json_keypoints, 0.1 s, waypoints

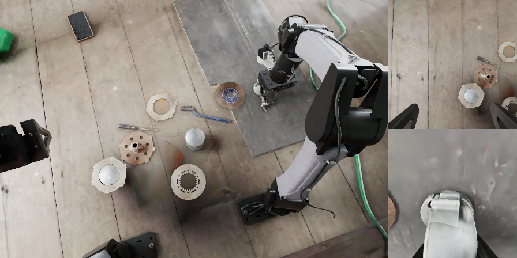R 338 -358 29, -4 2 -100, 1 -100 -2, 47. L 280 272 290, 45 1 -89, 1 -100 0, 92. Camera 88 -11 688, 29 -9 -95, -30 -95 0
{"right": {"points": [342.2, -360.7, 148.6, 337.5, -324.2, 29.5, 338.4, -391.5, 27.9]}, "left": {"points": [225.2, 271.1, 396.8, 280.0, 215.8, 289.7, 279.3, 327.8, 290.1]}}

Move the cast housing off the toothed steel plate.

{"right": {"points": [344.2, -364.1, 145.2, 341.8, -309.9, 25.5, 342.6, -417.2, 25.0]}, "left": {"points": [225.7, 270.5, 383.8, 280.5, 215.2, 276.7, 279.8, 327.2, 277.1]}}
